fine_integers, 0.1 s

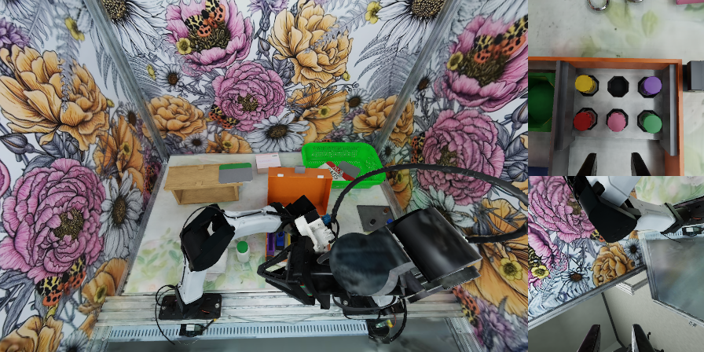R -37 54 486, 16 82 -54, -26 -50 -83, 25. L 205 -112 82, 2 -52 -85, -100 3 -4, 27. Camera -155 65 881, 65 -2 -76, -2 -100 0
-3732,5350,48591,-21138,3749,-141,2511,20467,-11170,8190,18803,-19658,5720,2676

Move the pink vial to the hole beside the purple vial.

-1686,2955,51010,-20687,1872,-1750,2536,20470,-11166,8187,18801,-19658,5723,2800
